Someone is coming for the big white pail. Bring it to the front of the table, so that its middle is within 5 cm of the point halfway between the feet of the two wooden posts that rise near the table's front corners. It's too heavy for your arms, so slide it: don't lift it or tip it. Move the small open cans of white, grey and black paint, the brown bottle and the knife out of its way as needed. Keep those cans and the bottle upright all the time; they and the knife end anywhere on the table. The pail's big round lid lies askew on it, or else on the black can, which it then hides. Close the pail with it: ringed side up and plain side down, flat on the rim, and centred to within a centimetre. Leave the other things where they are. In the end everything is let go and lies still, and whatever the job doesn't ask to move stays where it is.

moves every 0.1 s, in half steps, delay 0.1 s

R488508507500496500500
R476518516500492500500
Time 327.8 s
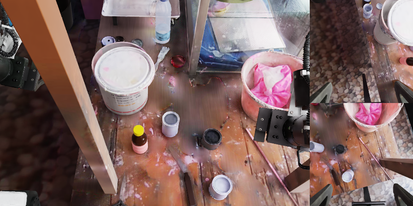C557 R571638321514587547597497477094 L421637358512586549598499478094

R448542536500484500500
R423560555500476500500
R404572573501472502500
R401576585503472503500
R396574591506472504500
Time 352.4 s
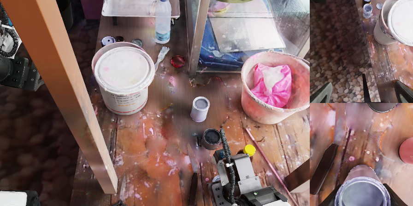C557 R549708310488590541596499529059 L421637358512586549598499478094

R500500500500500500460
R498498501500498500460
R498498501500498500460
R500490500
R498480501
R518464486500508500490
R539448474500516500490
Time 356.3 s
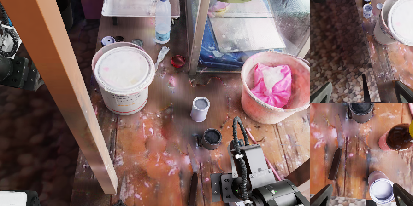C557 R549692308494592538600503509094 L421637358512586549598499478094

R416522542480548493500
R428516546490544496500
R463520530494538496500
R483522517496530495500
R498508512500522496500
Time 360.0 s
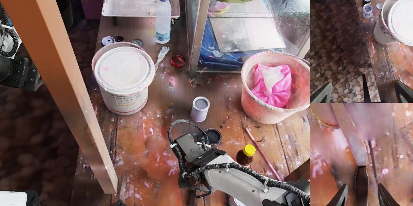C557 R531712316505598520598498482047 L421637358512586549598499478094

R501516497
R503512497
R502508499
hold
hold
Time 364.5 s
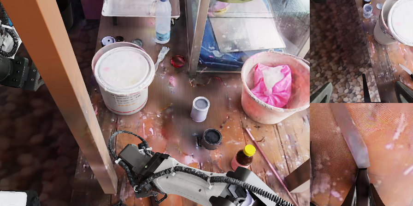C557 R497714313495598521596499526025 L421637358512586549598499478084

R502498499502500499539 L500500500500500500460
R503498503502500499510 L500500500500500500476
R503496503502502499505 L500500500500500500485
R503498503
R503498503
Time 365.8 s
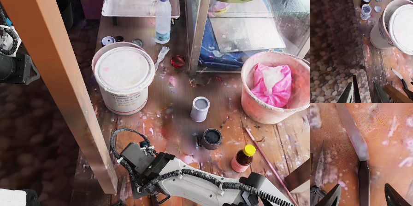C557 R497706312489596524597506522068 L421645365525585546597479487031

R479398577529560589500 L553568643505482399500
R466408604532562595500 L552558645508482396500
R457404623536560600500 L554550644510482395500
R450392628540560605500 L552546645511480392500
R451378630543560608500 L560540640510480390500
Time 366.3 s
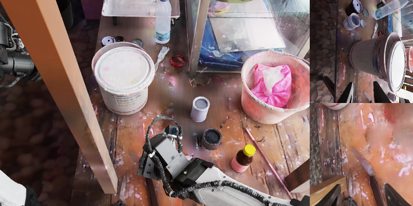C557 R497694325463579549588547491068 L428666390561563549570428506031

R453368631547560611500 L566532633510480390500
R460370632548562610500 L582522629512492407500
R473382631547564606500 L604524624513506419500
R484392616542558595500 L627532613511522437500
R494388604542554589500 L638538598508534456500
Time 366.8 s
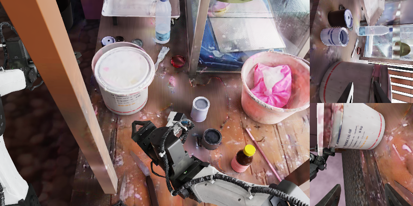C557 R489682346453542578545587481068 L438682413577529557525404515031

R497386583538542573500 L623508576514534471500
R498386565535532561500 L599478553519530482500
R502400542529520546500 L565470532519522488500
R502424527522514532500 L545486521514518492500
R503444518516508524500 L528504506507512495500
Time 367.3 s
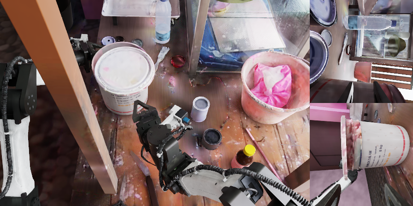C557 R488674357462518591514598486068 L459687426589514544511401510031

R501454514514506518500 L517510500503510497500
R501458514513504516500 L514506497504508499500
R499460513512504514500 L512502497506506498500
R498464512512502513500 L512502497506506498500
R499470509508502510500 L512502497506506498500
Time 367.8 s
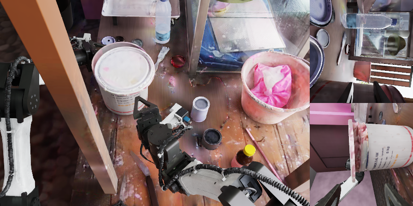C557 R488670359463513592508599489068 L461687427590513542510401510031

R501482504504502505500 L510504498504506499500
R501494502 L508502499
R503500501 L504498500
hold
hold
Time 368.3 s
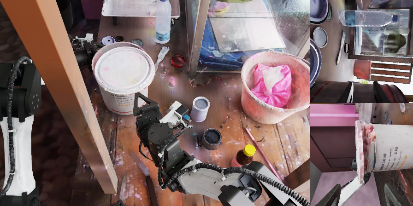C557 R488667359464509593504600492068 L462688427591512540509401508031

hold
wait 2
R497500510
R492498518
R488500529
R485510532
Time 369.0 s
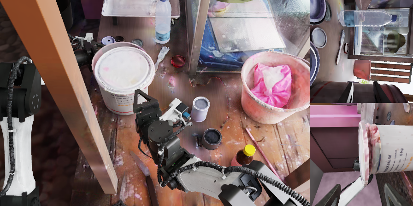C557 R488664361464506593502600494068 L462688427591511540509401507031

R483522533493498494500
R482528531493496492500
R480534530493494492500
R480536530493494492500
R478538526493494492500
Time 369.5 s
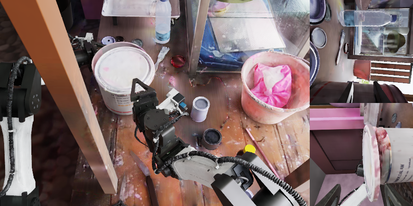C557 R486663369467504594501600496068 L462688427591511540509401507031

R478536520492492490500
R482532509493492492500
R486530501493492492500
R488530498493492492500
R488530496493492492500
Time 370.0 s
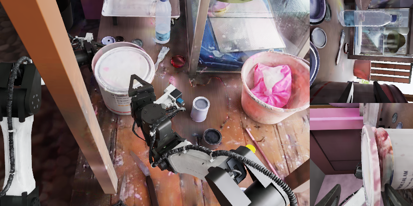C557 R485664373467504594501600496068 L462688427591511540509401507031

R490528496493494492500
R490528496493494492500
R490526497493494492500
R492518497496496495500
R495508498
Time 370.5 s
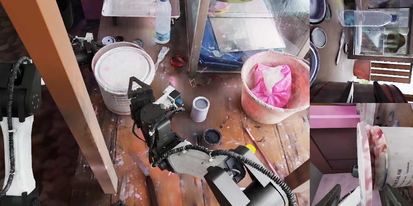C557 R484667373465508593503600493068 L462688427591511540509401507031

hold
hold
hold
hold
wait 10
R500498500500500500460
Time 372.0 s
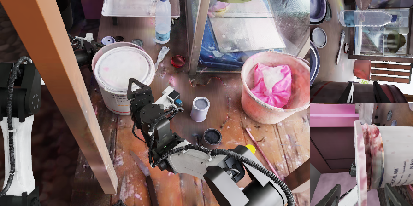C557 R483668372464509593505600492068 L462688427591512540509401507031

R500498500500500500460
R500498500500500500460
R500498500500500500472
R500498500500500500483
R504512499497500497494
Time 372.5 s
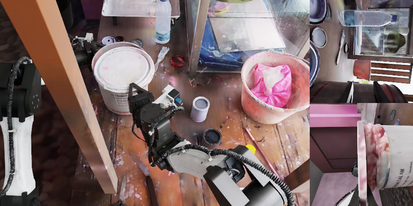C557 R483666373464507593503600494008 L462688427591512540509401507031

R504512499497500497494
R503512497497500497494
R501504497
R501496497
R504484499 L504500494
R504472499 L510500487
R503442497502500499494 L515500479
R503412497505500502494 L522502470
R503414497508500503494 L519496471
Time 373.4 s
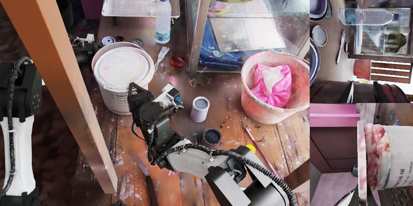C557 R483665373464509593505600492008 L463689425591512539510401509031

R511396485513500506494 L516480476506498500500
R518380475517500510494 L513466480511498500500
R529380460517500510494 L514460477512502497500
R538390450517500510494 L520452475512508497500
R545424441512500508494 L525446471513512495500
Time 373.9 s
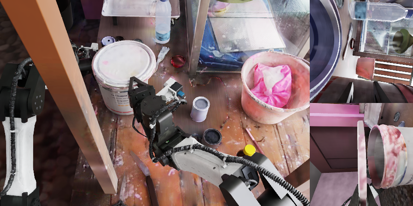C557 R485655371464507593505600494008 L466695422591515539511402514031

R546452438509500505494 L531446464513518495500
R545464439507500506494 L537446457510522494500
R544462437509500507494 L543446451510528494500
R541452436510500509494 L550446443510532492500
R543446435513500510494 L556446436510536492500
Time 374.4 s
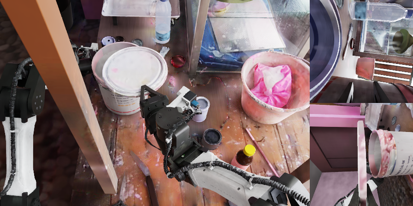C557 R493653360464509593506600493008 L466695422591515539510402514031

R541444436513500510494 L563446427510538492500
R544448437513502510494 L568444417510538492500
R537454446510502509494 L575444407510540492500
R532460455510502509494 L582444398510540492500
R523464471509502507494 L589444393510540492500
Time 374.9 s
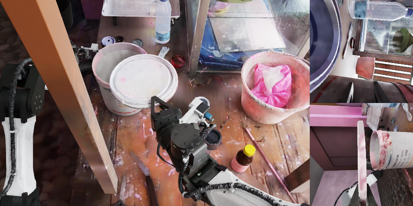C557 R500650350463506593505600495008 L466695420591515539511402514031

R518472480507502506494 L590444391512540491500
R512472487507502506494 L591444393512538491500
R510472487507502506494 L587444394512538491500
R510470487507502508494 L582442398512536491500
R510470487509502507494 L580442399512534491500
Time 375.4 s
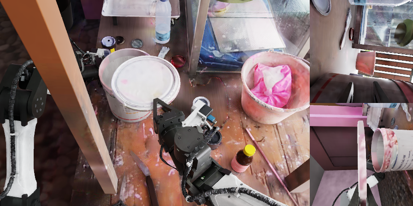C557 R501650348463506593505600495008 L473695413593515535511401513030

R509472490507502508494 L578442398512534491500
R507478495507502506494 L578442398512534493500
R504484499506502504494 L578442398512536493500
R502488499504502505494 L577442396512536493500
R500490500 L578444393512536491500
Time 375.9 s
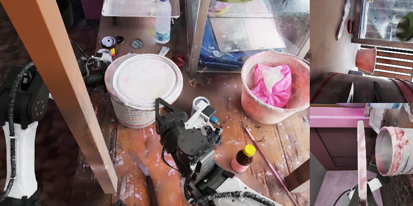C557 R502647347464504593503600497008 L478694407593515534511402513030

R500492500 L577444391513536490500
R500494500 L577444391513536490500
L576444390514536492500
L576444388514536492500
L576444388514536492500
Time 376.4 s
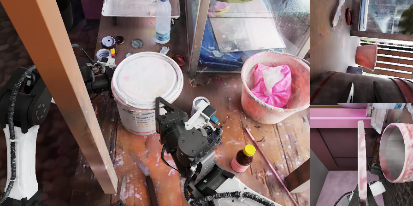C557 R502646347464502593502600499008 L483694400593515532512402513030

L574442389515536490500
L572442389515536490500
L569442388517534489500
L568442391515534490500
L561444400515534490500
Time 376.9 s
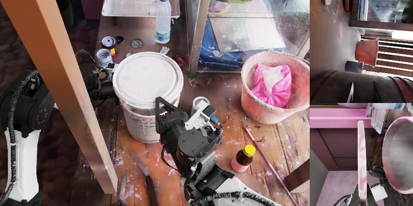C557 R502646347464502593502600499007 L489693392594515530512402513030

L557444406516534491500
L552444410516532491500
L550444411516532491500
L550444411517532489500
L550446411517532489500
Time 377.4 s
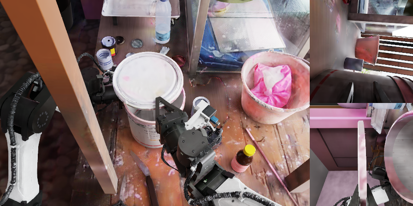C557 R502646347464502593502600499007 L492693388594516529512402513030

L550446409517532489500
L550446409516534491500
L548446410516534491500
L546446415516534491500
L543446418516534491500
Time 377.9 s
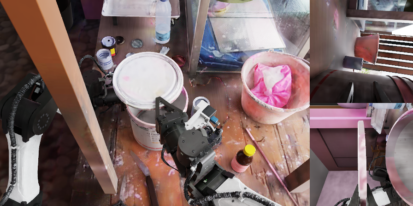C557 R502646347464502593501600499007 L494693386595515529512402513030

L540448422516532491500
L538448422516532491500
L538448422516532491500
L538448422516532491500
L538448422516532491500
L538448422516532491500
L525460449512524493540
L512474476509516494540
L501484504506508498523
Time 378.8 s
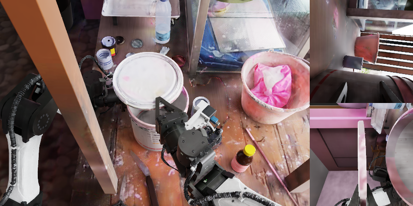C557 R502646347464502593501600499007 L495693385595515529512402513059

L490496530502502499500
L473494524
L456500509502500499500
L412490490
L383480476505504496500
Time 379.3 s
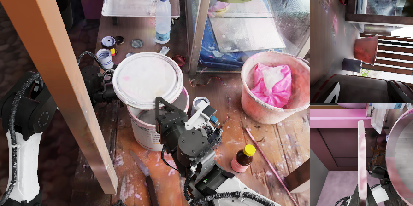C557 R502646347464502593501600499007 L492692390595515529511402513072

L366454457508506493500
L366414446517510489500
L406370421523514488500
L438350400526516490500
L466348384520516492500
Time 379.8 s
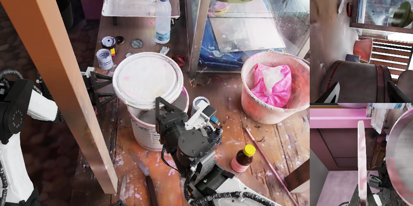C557 R502646347464502593501600499007 L466685385594512533507401514072

L479356379514514492500
L481370383506512493500
L476380387499508492500
L481400398494506491500
L485418405491506493500
